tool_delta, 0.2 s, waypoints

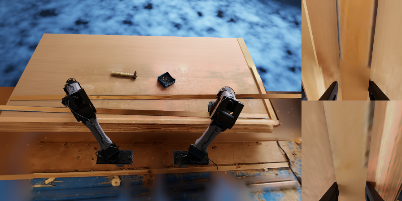R 445 989 472, -3 100 -1, -4 -1 -100, 39. L -447 986 493, -13 98 -13, 2 13 99, 47. Camera 1003, 2 86 50, 100 -3 0

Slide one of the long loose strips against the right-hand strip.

R515497495501502497461 L498494498505500499499
